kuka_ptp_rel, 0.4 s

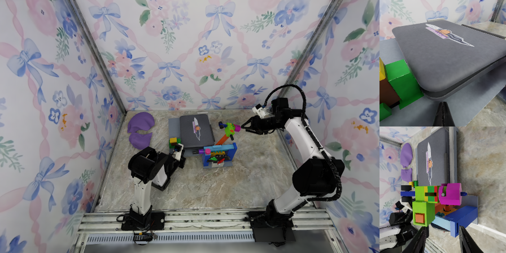R joints -3 96 92 -62 -41 10, 383 -214 251, 33 64 -69, 5 -74 -67, 43. L joints -27 116 20 81 3 1, 357 119 55, 84 -48 -26, -49 -87 0, 0. Camera -116 85 900, 62 -1 -78, -1 -100 0

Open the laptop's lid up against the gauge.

R: GRIP(43.1)
L: PTP_REL {A1 0.15, A2 0.34, A3 2.50, A4 -2.05, A5 0.14, A6 0.03}
